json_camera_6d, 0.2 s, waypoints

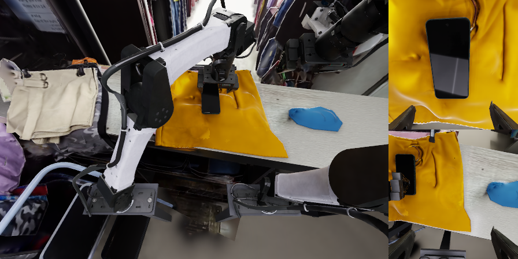R 273 -159 406, -2 10 99, 100 -1 2, 92. L 77 -148 579, -3 32 95, 100 4 1, 91. Camera 552, 0 -55 -84
{"right": {"position": [0.273, -0.159, 0.406], "rotation": [-0.011, -0.995, 0.100, 1.000, -0.009, 0.020], "gripper": 0.092}, "left": {"position": [0.077, -0.148, 0.579], "rotation": [0.037, -0.946, 0.321, 0.999, 0.044, 0.013], "gripper": 0.091}}

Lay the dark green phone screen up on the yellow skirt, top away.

{"right": {"position": [0.273, -0.159, 0.406], "rotation": [-0.011, -0.995, 0.099, 1.000, -0.009, 0.021], "gripper": 0.092}, "left": {"position": [0.072, -0.160, 0.562], "rotation": [0.006, -0.961, 0.278, 1.000, 0.008, 0.005], "gripper": 0.091}}
